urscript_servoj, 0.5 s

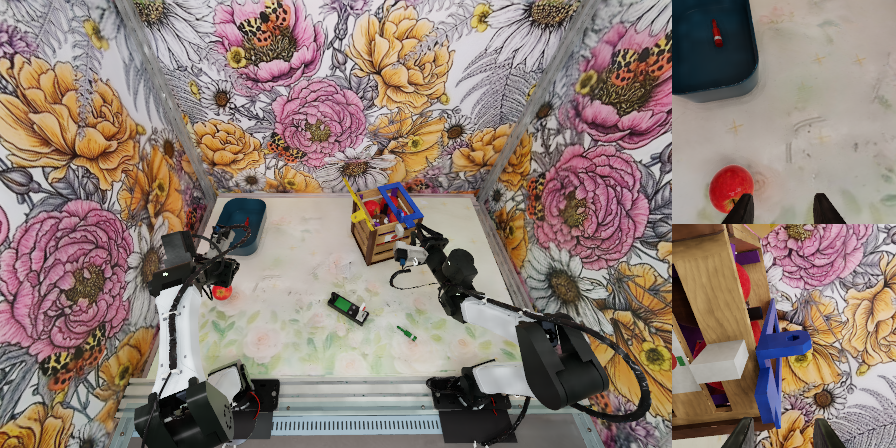R joints 15 77 27 51 -3 -80, 388 -186 223, 95 32 1, 5 -17 98, 36. L joints 22 61 58 -51 23 29, 278 345 202, 64 -18 -75, -26 -97 1, 36. Camera -138 63 879, 64 -1 -77, 0 -100 1
servoj([0.2651, 1.3475, 0.4657, 0.8961, -0.0571, -1.3877]) # right
rq_move(156) # right
servoj([0.3771, 1.0679, 1.0067, -0.8921, 0.4070, 0.5061]) # left
rq_move(155) # left

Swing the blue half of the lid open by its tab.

servoj([0.2566, 1.3687, 0.4420, 0.9252, -0.0691, -1.3896]) # right
rq_move(154) # left
